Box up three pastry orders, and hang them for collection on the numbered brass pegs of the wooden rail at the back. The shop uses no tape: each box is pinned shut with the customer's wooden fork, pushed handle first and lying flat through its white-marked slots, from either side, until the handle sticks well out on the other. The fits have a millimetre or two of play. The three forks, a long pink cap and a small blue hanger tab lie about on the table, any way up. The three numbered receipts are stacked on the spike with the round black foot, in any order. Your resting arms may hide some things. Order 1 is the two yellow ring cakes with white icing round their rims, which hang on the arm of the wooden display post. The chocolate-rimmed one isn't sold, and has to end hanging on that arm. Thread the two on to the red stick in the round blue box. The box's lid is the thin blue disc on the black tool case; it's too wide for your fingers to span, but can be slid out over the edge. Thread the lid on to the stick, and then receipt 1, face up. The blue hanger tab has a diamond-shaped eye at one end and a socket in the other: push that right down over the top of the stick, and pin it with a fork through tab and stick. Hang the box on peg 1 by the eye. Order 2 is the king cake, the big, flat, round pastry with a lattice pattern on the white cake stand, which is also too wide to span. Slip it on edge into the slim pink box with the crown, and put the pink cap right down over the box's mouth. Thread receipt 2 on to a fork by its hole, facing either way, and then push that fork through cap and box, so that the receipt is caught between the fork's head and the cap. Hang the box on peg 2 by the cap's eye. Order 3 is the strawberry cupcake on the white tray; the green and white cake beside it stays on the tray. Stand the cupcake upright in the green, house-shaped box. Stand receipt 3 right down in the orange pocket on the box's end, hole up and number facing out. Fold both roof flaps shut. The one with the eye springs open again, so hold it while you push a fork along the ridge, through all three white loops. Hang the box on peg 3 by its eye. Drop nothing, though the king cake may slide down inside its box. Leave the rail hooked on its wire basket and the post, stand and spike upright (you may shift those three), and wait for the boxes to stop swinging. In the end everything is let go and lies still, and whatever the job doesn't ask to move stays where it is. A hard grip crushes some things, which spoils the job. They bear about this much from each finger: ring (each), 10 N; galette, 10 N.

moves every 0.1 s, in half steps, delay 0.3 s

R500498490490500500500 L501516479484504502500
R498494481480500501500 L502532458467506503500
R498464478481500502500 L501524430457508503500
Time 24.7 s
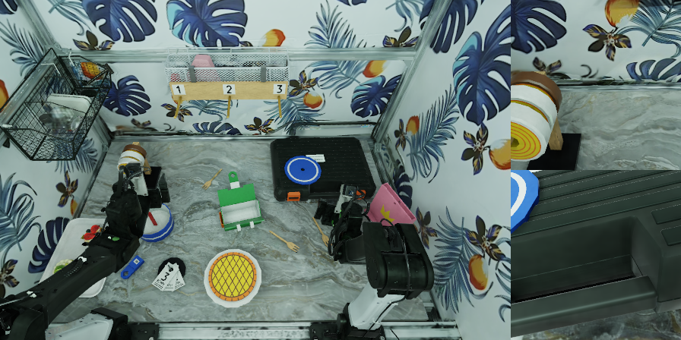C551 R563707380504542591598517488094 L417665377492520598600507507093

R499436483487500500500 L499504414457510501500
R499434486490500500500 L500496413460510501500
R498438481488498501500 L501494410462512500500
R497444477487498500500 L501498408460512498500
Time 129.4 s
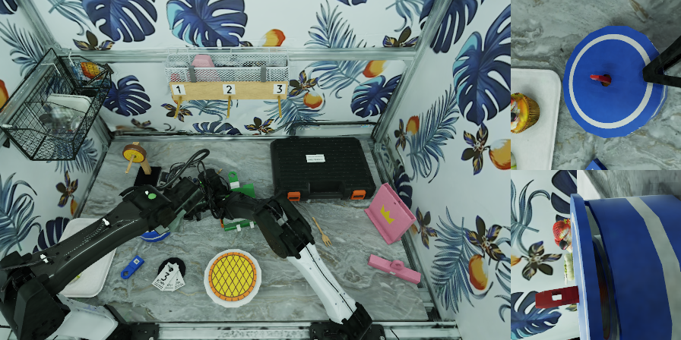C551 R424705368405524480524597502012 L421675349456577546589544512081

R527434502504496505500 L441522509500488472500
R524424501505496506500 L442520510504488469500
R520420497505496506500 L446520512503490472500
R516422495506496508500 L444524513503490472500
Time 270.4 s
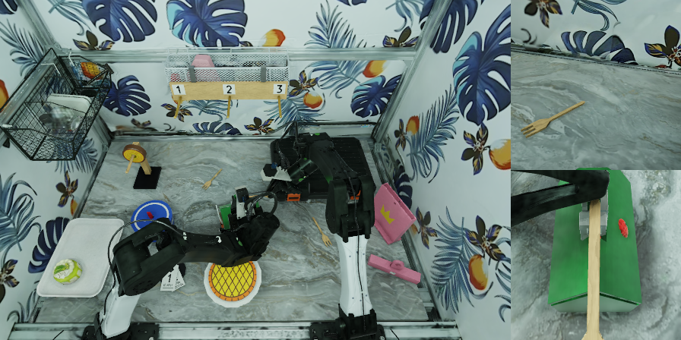C551 R507695381428566479472500596020 L483688375473516595596499528030

R487502500 L510510503496506501500
R484502500 L510510503496506501500
R480502498 L510510503496506501500
R476500499 L511510504496506501500
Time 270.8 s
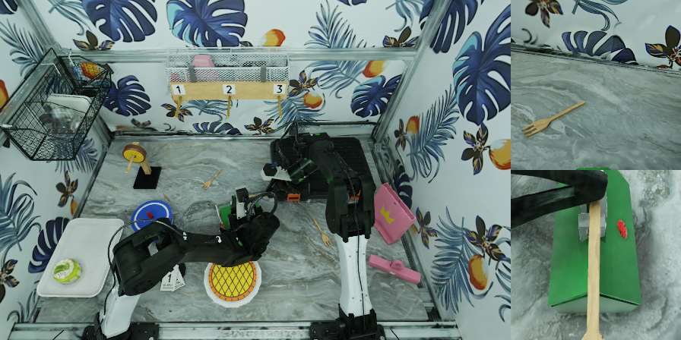C551 R507695381428566479473500596020 L483688375473516595596499528030

R473500498 L511510504496506501500
R470500498506496498490 L512510503496508501500
R468500498506496498490 L515510503494508499500
R466502496506496498490 L517510505494510499500
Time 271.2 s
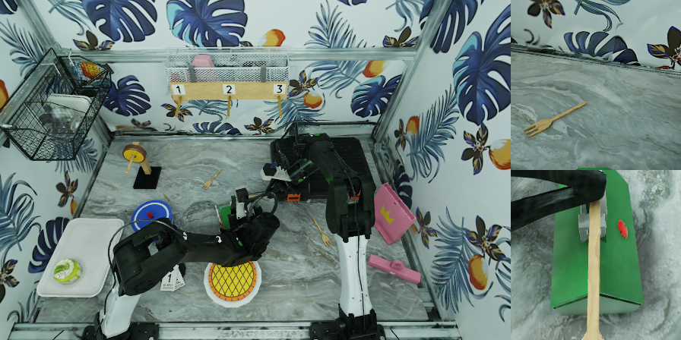C551 R506695380427565479474502597020 L482688374471515595596499529030

R463502496506496498490 L519510505494510499500
R463502496506496498490 L522508505494512499500
R461502495506494498490 L525510506493514498500
R459502494506494498490 L527510505493514498500
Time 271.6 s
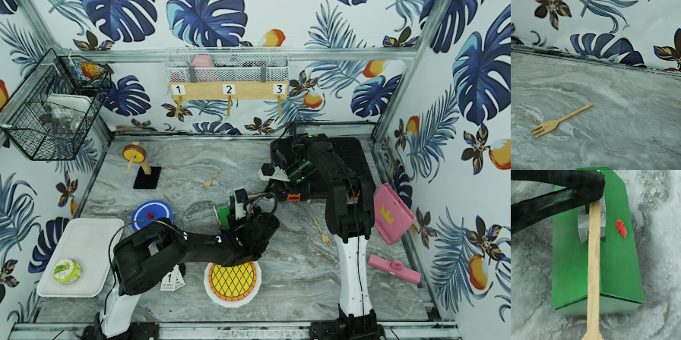C551 R505695380427565480475502597020 L481688374469514594595500531030

R458502492506494498490 L529508505493516498500
R453502492506494498490 L531510506493516498500
R450502491506494498490 L533508507492518496500
R453502492507492499490 L536508507492520496500
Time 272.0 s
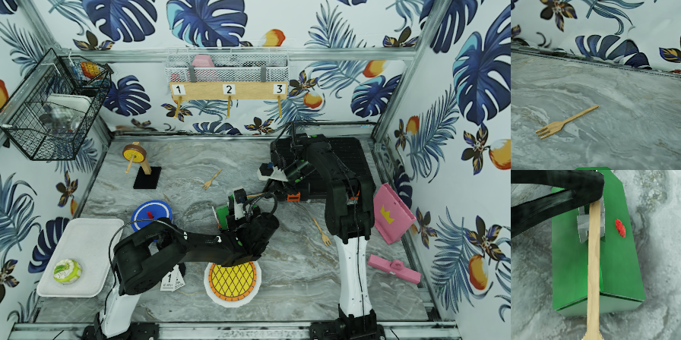C551 R504695380427566480476502597020 L480688374467513593594500533030

R451504490507492499490 L541510506492520496500
R447504488507492499490 L542510505491522495500
R446502487506490498490 L542508505491522495500
R444504483504488499490 L545508505489522496500
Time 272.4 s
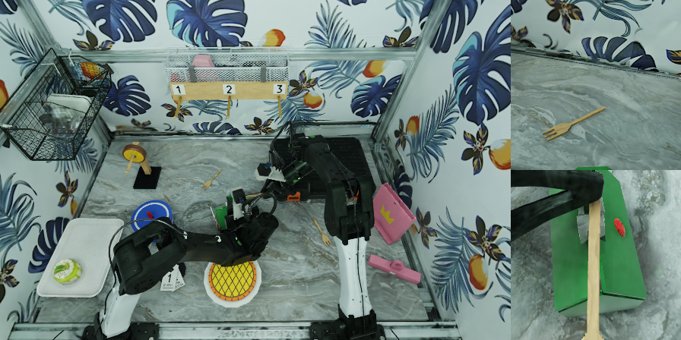C551 R503695380427566481477502597020 L478688374465513593594501535030

R445502482504488499490 L548508506489524496500
R446502484506488501490 L551508506489526496500
R449502484506488501490 L553508506488526494500
R451502483506488501490 L553508506488528494500
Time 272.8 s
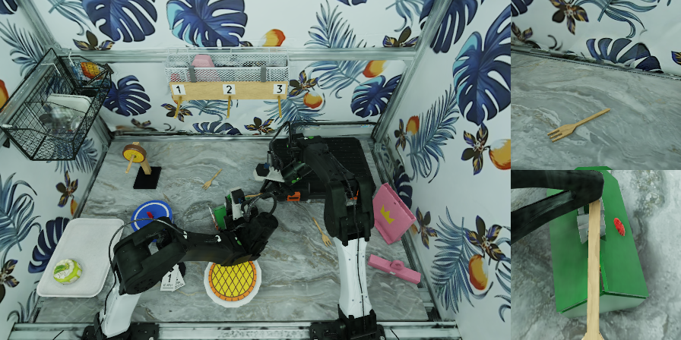C551 R501695380427566482478503597020 L477688374463512592593501537030

R451502483506488501490 L553508506488528494500
R452502484506488501490 L553508506488528494500
R452502484506488501490 L553508506488528494500
R452500484506488501490 L553508506488528494500
R452500484506488501490 L553508506488528494500
R452500484506486501490 L555508508488528494500
R452500484506486501490 L553508506488528494500
R452500484507486502490 L555508505488528494500
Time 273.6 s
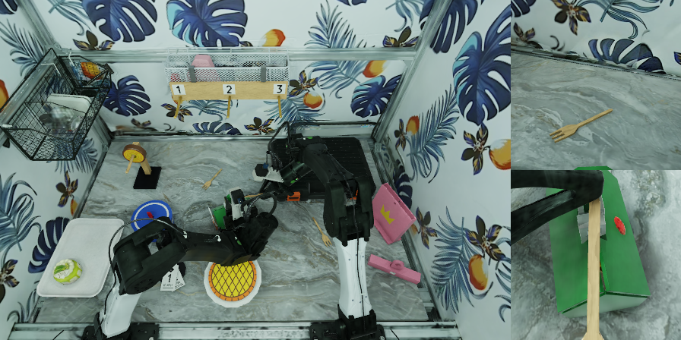C551 R501695380428567482478503597020 L477688374463512592593501537030

R452500484507488502490 L553510506488528494500
R452500484507488502490 L555508508488528494500
R500500500500500500490 L555508508488528494500
L553510506488528494500
L553508506488528494500
R496500498 L553508506488528494500
R496500498 L553508506488528494500
R494500499 L553508506488528494500
R496500498 L553508506488528494500
R496500498 L553508506488528494500
R496500498 L553508506488528494500
L553508506488528494500
L553508506488528494500
L553508506488528494500
L556508507488528494500
L553508506488528494500
R502500499 L553508506488528494500
R506502498497498500490 L555508508488528494500
R512498499 L555508505488528494500
R516494500 L553508506488528494500
R524492501500498500490 L553508506488528494500
R530490502 L553508506488528494500
R537492504 L553508506488528494500
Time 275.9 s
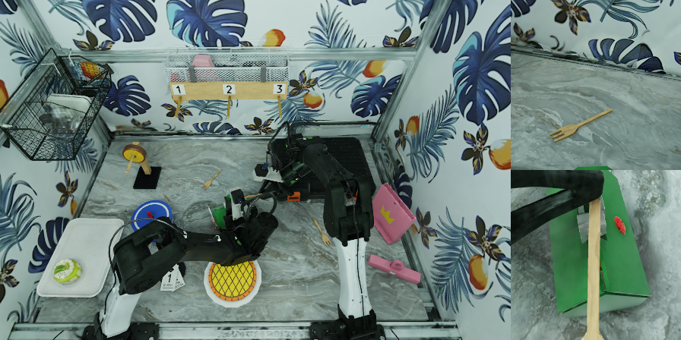C551 R501695380428567482478503598020 L477688374463512592593501537030

R543490507 L553510506488528494500
R549492507 L552510508489526493500
R554494511 L547510508489526493500
R557496511 L546510510489524493500
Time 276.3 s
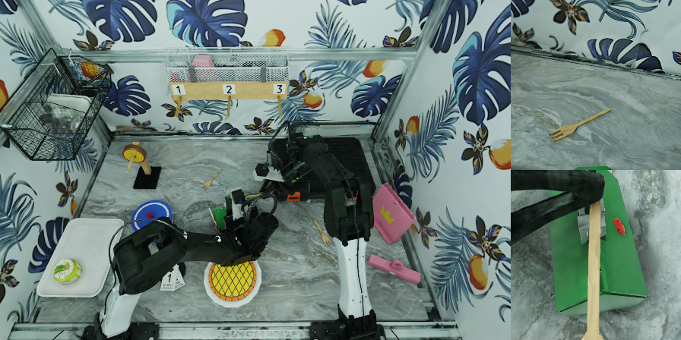C551 R502694380428567481476502597020 L478688374464512592593501536030

R558496513 L541510511491522495500
R562496514 L537510511491520495500
R564498516 L534510511491520495500
R560512514496504495490 L534510511491520495500
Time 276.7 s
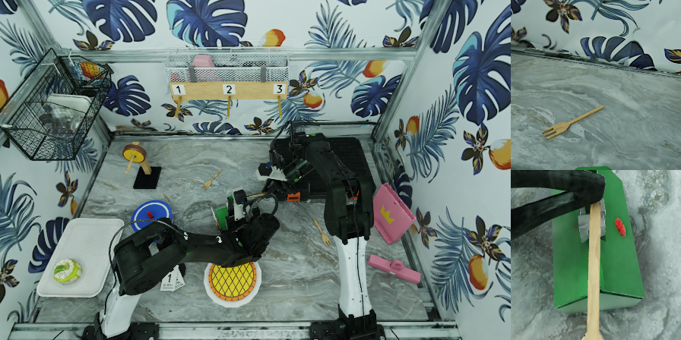C551 R505693380428567480474501597020 L479688374466513593594501534030

R562534514496504488490 L534510511491520495500
R565546515495504484490 L534510511491520495500
R569550519495504481490 L534510511491520495500
R569550519497504480490 L534510511491520495500
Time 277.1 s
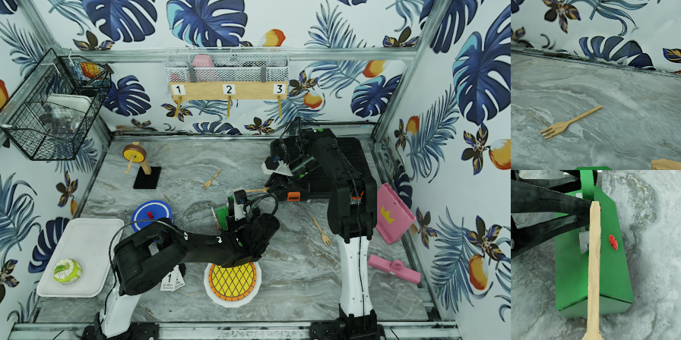C551 R506687380423560480474499597020 L479688374466513593594501534030

R567550521497504480490 L534510511491520495500
R565550520497506480490 L534510511491520495500
R560550518497506480490 L534510511491520495500
R559550517497506480490 L534510511491520495500
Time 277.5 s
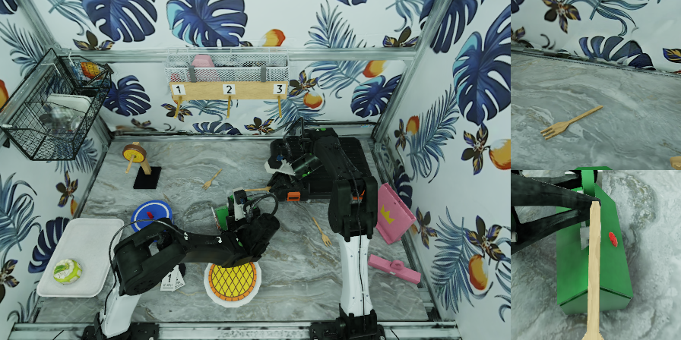C551 R508687381422559480475499597020 L479688374466513593594501534030

R556550517497504480490 L534510511491520495500
R556550517497504480490 L534510511491520495500
R555550515497504480490 L534510511491520495500
R557550514495506478490 L534510511491520495500
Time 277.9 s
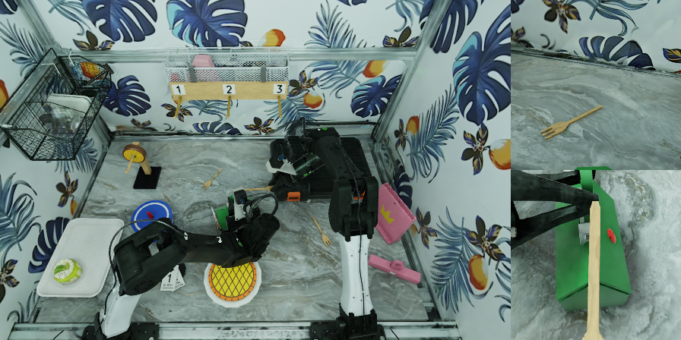C551 R509687382422559480475499597020 L479688374466513593594501534030

R551548510497504480490 L534510511491520495500
R538538506498500481490 L534510511491520495500
R523528500499498483490 L534510511491520495500
R513518497500498487490 L534510511491520495500
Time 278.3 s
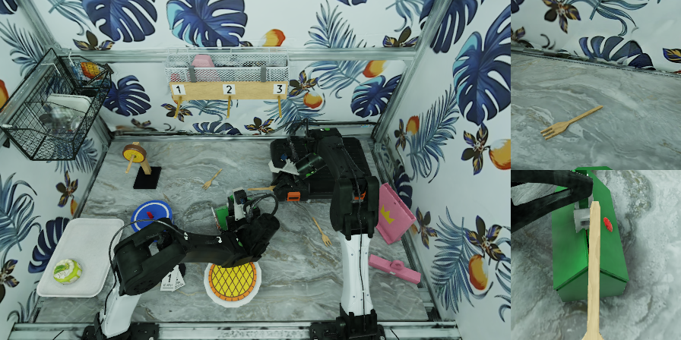C551 R513690384422560482478501598020 L479688374466513593594501534030

R508508497503498490490 L534510511491520495500
R503502498501498494490 L534510511491520495500
L534510511491520495500
R497496500 L534510511491520495500
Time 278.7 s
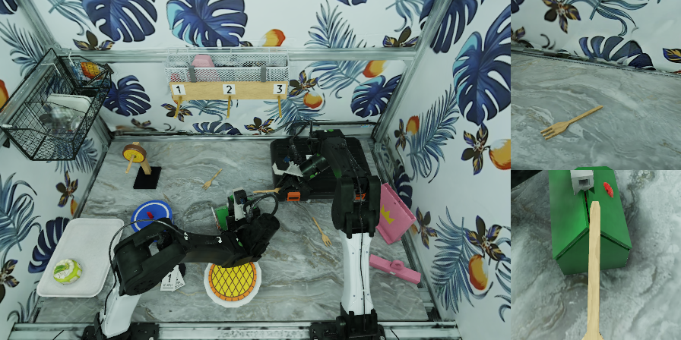C551 R516693384426565481478503597020 L479688374466513593594501534030

R497494500 L534510511491520495500
R496494501 L534510511491520495500
R496494501 L534510511491520495500
R496496501 L534510511491520495500
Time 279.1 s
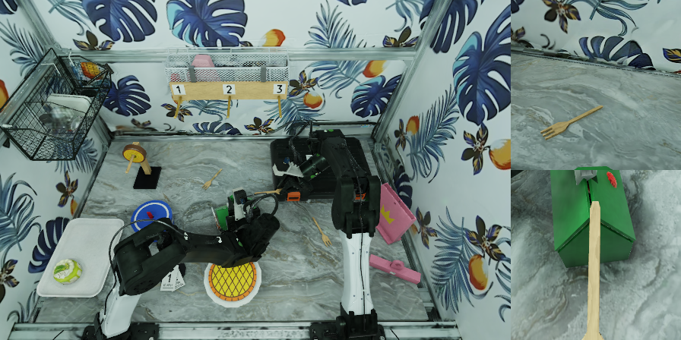C551 R517694384428566481477503597020 L479688374466513593594501534030

R497498500 L534510511491520495500
L534510511491520495500
L534510511491520495500
R498502497502496496490 L529512508491516495500
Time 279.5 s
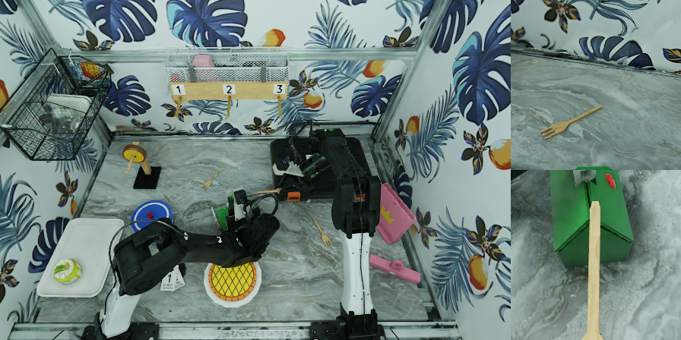C551 R517693384428566481477503597020 L479688374466513593594501534030

R501504494500492490490 L522514505491514495500
R498506497503488485490 L515514503491510495500
R497508500504486482490 L511514501489508496500
R499514498504484479490 L506514501490506497500
R499516498503484478490 L499516498490502497500
R498516501502486480490 L502514499492504496500
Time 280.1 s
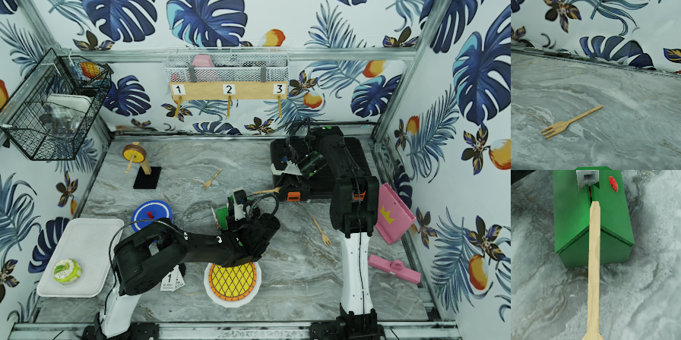C551 R515692384431570480473501596020 L479688373466513593594501535030

R497516502505488483490 L503510500492504496500
R494516499501492489490 L503512500493504498500
R493516495498496491490 L503510500495506497500
R495514497498498494490 L503510500495506497500
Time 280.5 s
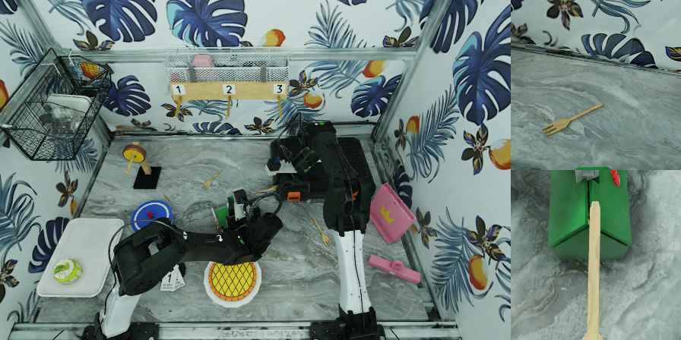C551 R513692387438576480465497594020 L479688373465514593594501535030

R493514498 L503510500495506497500
R492514496 L503510500495506497500
R493514498 L503512500495506497500
R495516497 L503510500495506497500
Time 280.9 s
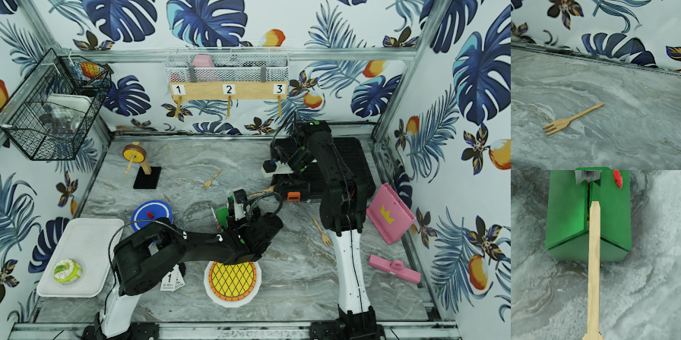C551 R511693386441578479462497593020 L479688373465514592593501535030

R497514492496502495490 L503510500495506497500
R501510494 L503510500495506497500
L503510500495506497500
L503512500495506497500
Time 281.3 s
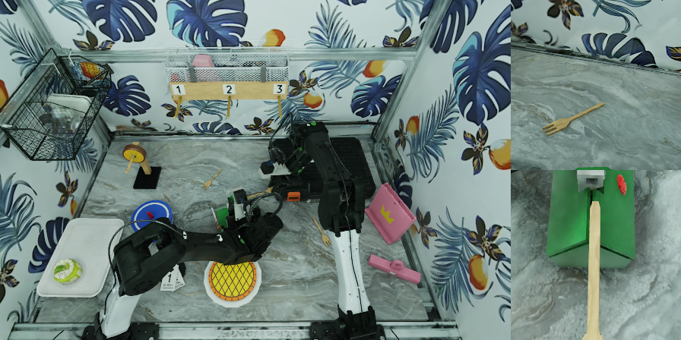C551 R509695385441577476462499592020 L479688373465514592593500535030

R504500502 L503510500495506497500
R504500502 L503510500495506497500
L503510500495506497500
L503510500495506497500
